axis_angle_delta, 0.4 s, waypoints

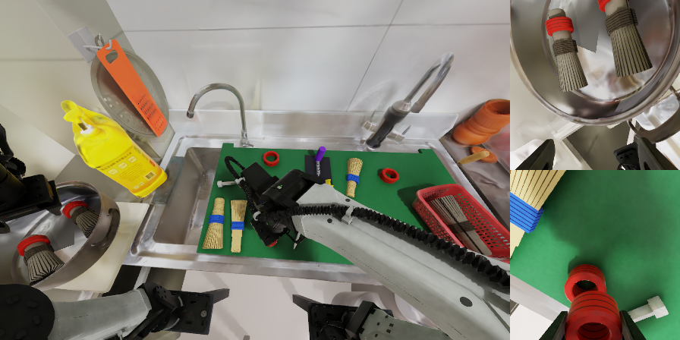R 203 -25 82, 7 5 -100, 62 -79 0, 40. L 153 480 229, -16 37 -91, 67 -64 -38, 66. Camera 78 -2 556, 55 7 -83, 7 -100 -3

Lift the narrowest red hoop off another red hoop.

right position: 5.6 -0.9 1.1; rotation: 0.36 -0.44 -0.82 8.0; gripper: 0.0
left position: 5.5 -15.6 -3.3; rotation: -0.36 -0.22 -0.91 23.3; gripper: 6.6
